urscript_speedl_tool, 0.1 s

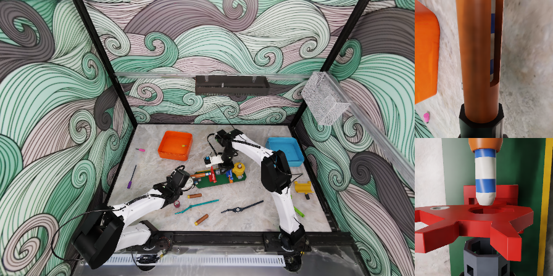R 80 816 459, -23 95 -21, -18 17 97, 29. L -162 821 404, -13 72 69, 14 70 -70, 26. Camera 887, 0 76 65, 100 -1 0

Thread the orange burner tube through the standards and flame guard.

speedl(in_tool([0.000, 0.000, 0.000, 0.00, 0.00, 0.00]), a=5) # right
rq_move(255) # right
speedl(in_tool([0.016, -0.001, -0.001, 0.00, 0.00, 0.00]), a=5) # left
rq_move(255) # left
